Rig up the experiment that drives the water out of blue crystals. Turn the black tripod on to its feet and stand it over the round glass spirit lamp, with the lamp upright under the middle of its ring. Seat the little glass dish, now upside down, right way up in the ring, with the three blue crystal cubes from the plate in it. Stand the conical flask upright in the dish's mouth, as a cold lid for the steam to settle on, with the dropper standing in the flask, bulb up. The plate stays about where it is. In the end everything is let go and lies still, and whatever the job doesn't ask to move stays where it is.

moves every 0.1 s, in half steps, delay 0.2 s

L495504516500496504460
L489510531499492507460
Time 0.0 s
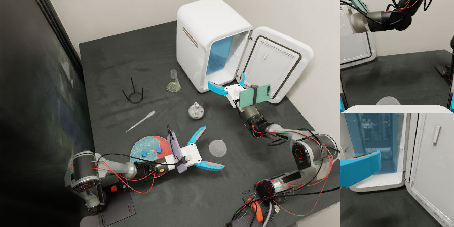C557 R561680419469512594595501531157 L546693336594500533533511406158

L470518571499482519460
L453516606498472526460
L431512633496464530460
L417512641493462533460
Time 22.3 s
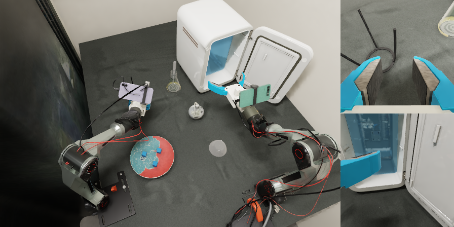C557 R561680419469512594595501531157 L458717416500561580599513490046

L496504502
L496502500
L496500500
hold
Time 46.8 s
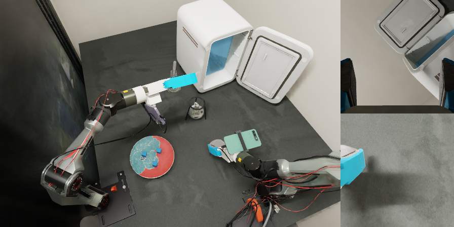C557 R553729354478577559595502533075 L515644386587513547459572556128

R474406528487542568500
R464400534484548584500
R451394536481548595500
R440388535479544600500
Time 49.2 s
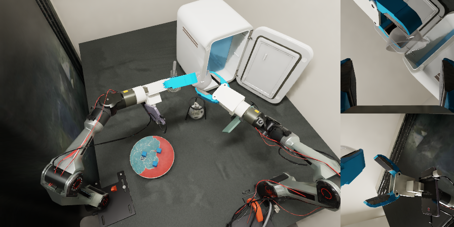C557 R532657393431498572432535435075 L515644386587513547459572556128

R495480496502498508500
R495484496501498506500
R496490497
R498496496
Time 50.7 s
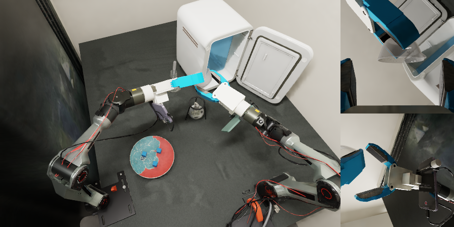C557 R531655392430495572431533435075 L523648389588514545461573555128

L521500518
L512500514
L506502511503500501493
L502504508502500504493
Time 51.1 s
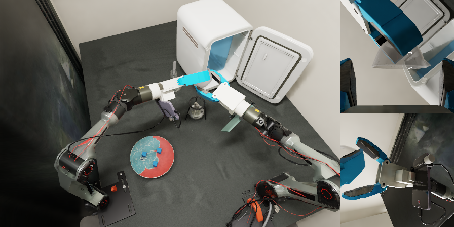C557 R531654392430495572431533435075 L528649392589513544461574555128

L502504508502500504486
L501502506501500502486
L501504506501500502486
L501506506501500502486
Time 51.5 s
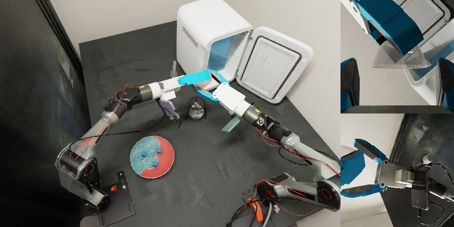C557 R531654392430495572431533435075 L528649392589513544461574555114

L500504504501500502486
L499502503503500501486
L498500501503500501486
L498500501502500499486
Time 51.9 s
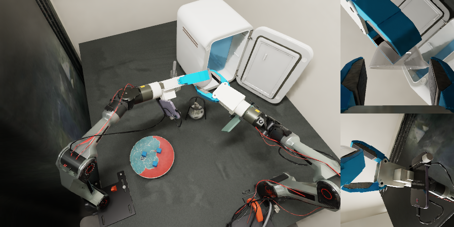C557 R531654392430495572431533435075 L529649393589514544461574555090

L500500500500500500486
L500500500500500500493
L500500500500500500493
L500500500500500500493
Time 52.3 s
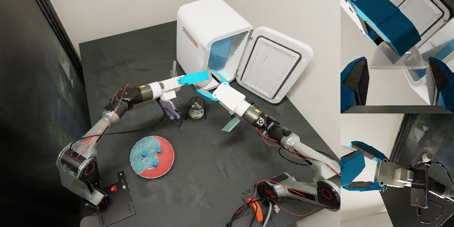C557 R531654392430495572431533435075 L529649393589514544461573555088

hold
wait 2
R501502502500500500530
R501502502500500500530
R498502501500500500519
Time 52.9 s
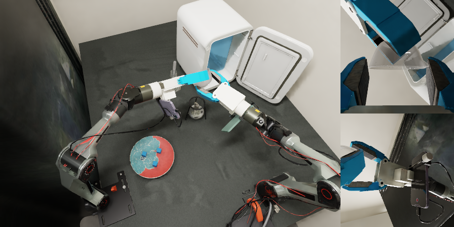C557 R531654392430495572431533435084 L529649393589514544461573556088

hold
hold
hold
hold
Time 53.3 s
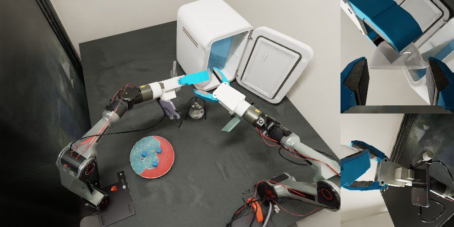C557 R531654392431495572431532435103 L529649393589514544461573556088

R504502495
R509500488
R524502473
R539502463
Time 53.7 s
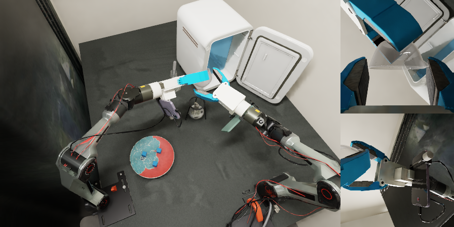C557 R531654392431495572431532435103 L529650393589514544461573556088

R553526471497504495500
R556548481494508489500
R565584499487514484500 L500516504508500510490
R575610512483520482500 L500534512514498517490
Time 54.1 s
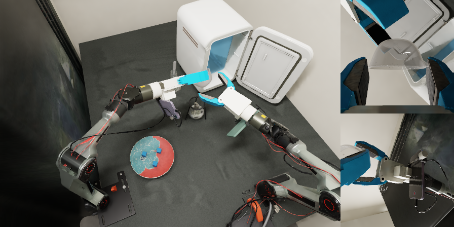C557 R537656387431496572431533436103 L529650393589514544461573556088

R587626517479522482500 L501582527535504543490
R595632516480524484500 L501620540551508564490
R601632513478524485500 L503654551562520580490
R596634509474522487500 L502664554565528585490
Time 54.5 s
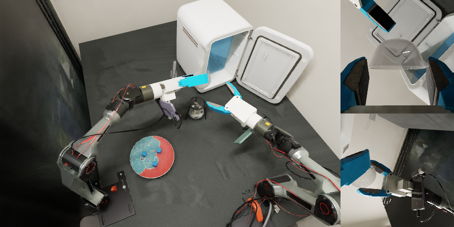C557 R552676388440511580426532440103 L528659396586523545451558565088

R586620508475520491500 L503652544557532576490
R574608505476516493500 L502638533549534564490
R549574503484510495500 L507602517532524542490
R530546502489506497500 L512574505520514523490
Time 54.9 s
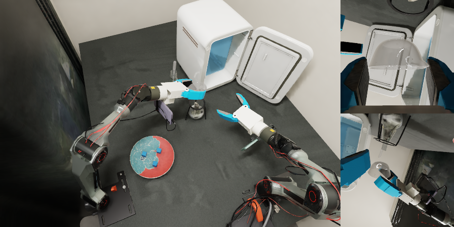C557 R566696389451525584421528446103 L528686404579546542448512585088

R513522500 L512538498512506509490
R506510499 L511518496506502503490
R502508499 L509506500
R502508499 L505498502
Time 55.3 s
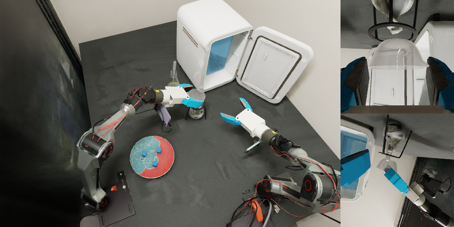C557 R570701389454529584419526447103 L529696404576551540454501589088

R502508499 L504498503
R502508499 L504498503
R502506499 L504498503
R502504499 L503500501
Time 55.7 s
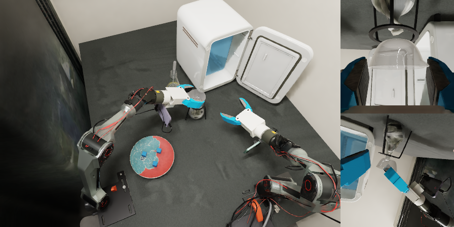C557 R570701389454529584420526447103 L529696404576551540453500588088

R502504499 L504500498
L502500499
hold
hold
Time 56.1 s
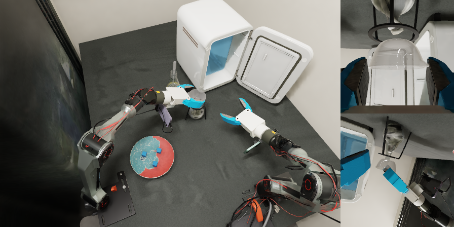C557 R570701389454529584420526446103 L530696404576551540453500588088

hold
L504506498501502502490
L507514496
L509522495502502504490
L508528493
L504530495
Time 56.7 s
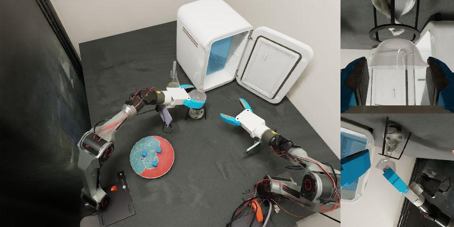C557 R570702389454530584420526446103 L531697404576551540454499589088

L501530497
L500522500
L500514500
L500512500
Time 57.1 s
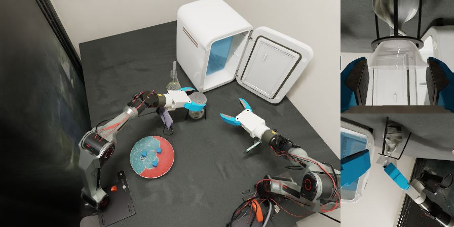C557 R570702389454530584420526446103 L531701403576551540454499589088

L499510498
L499510498
L499510498
L499510498
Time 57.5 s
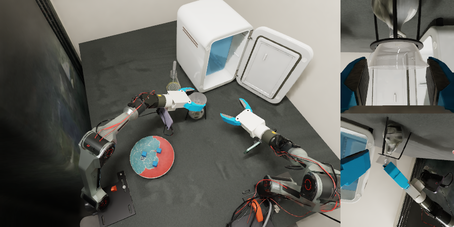C557 R570702389454530584420526446103 L531701403576551541454498589088

L499510498
L499510498
L499508498
L499508498
L499508498
L499508498
L499508498
L499508498
L499508498
L499506498
L499506498
L499506498
L499506498
L499506498
L499506498
L499506498
L499506498
L499504498
L499504498
L499504498
L499504498501500502532
L499504498500500500532
L501496502502500499522
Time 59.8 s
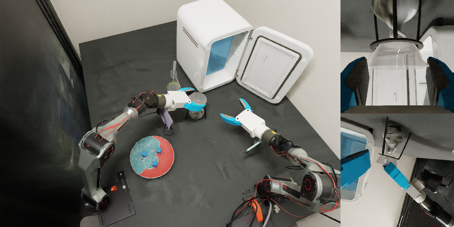C557 R570702389454530584420526446103 L531703403576551540454499589097

L506470506505500497500
L507458508506500494500
L506460506506500494500
L504470503504500495500
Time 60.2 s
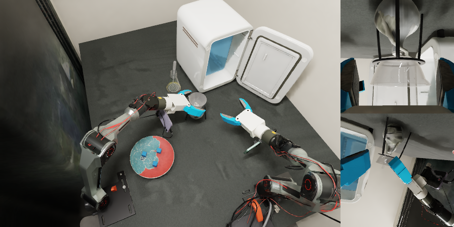C557 R570702389454530584420526446103 L531706402575553539454499589119

L501480502
L503488501
L500494500
L500500500
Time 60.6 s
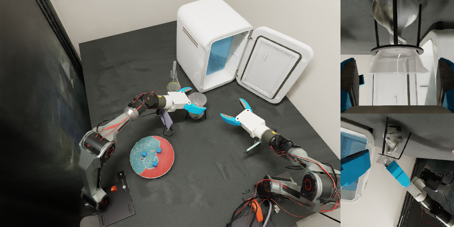C557 R570702389454530584420526446103 L531703403576551540454498589119

hold
hold
hold
hold
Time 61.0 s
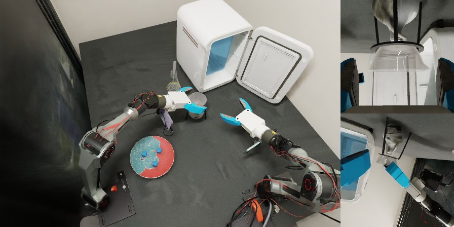C557 R570702389454530584420526446103 L531702403576551540454499589119

R495502498495504507494 L491500496
R490504499490508515494 L485496493
R473514492474520535488 L466486484
R461520487460530552488 L450476479
R453528480448538563488 L427466496
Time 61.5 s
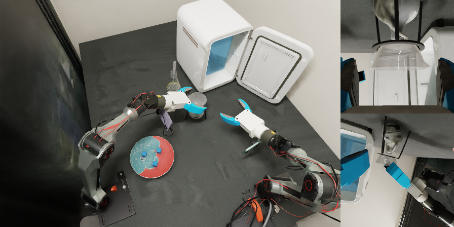C557 R568702389454531583418521447096 L530701402576551540454498589119

R451534477441542567488 L411460517502500504500
R451530477441542559488 L390460549503496505500
R450518479447538554488 L376464572507492508500
R452510483453532544488 L370476591508480510500
